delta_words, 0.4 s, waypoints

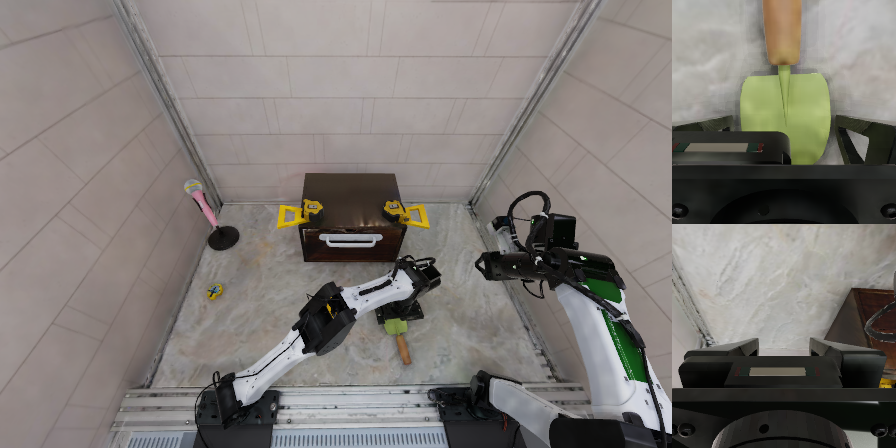R 400 564 337, -6 84 54, -100 -1 -9, 47. L 189 795 274, 0 100 -8, -99 -1 -13, 91. Camera 811, 0 77 64, 100 0 0

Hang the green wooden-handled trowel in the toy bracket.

R away 1 tipaway 0 open 1 L up 1 tipright 1 close 59
